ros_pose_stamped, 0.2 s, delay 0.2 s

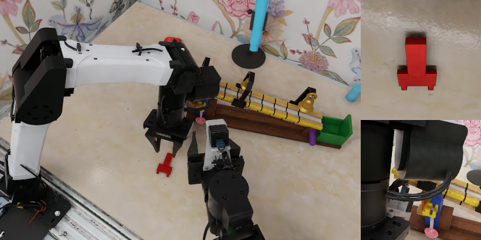R 277 -20 192, 77 62 -13, 63 -78 1, 52. L 253 74 77, -33 -8 -94, 25 -97 -1, 42. Camera -7 -140 714, 46 30 -83, 54 -84 -1
right_pose: {position: {x: 0.2771, y: -0.0201, z: 0.1925}, orientation: {x: -0.708, y: -0.253, z: -0.623, w: 0.216}}
right_gripper: {position: 0.0521}
left_pose: {position: {x: 0.2526, y: 0.0736, z: 0.0773}, orientation: {x: 0.977, y: 0.125, z: -0.172, w: 0.019}}
left_gripper: {position: 0.0419}

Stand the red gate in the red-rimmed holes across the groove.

right_pose: {position: {x: 0.2770, y: -0.0200, z: 0.1925}, orientation: {x: -0.709, y: -0.252, z: -0.622, w: 0.216}}
right_gripper: {position: 0.0530}
left_pose: {position: {x: 0.2293, y: 0.1080, z: 0.0576}, orientation: {x: 0.977, y: 0.129, z: -0.171, w: 0.018}}
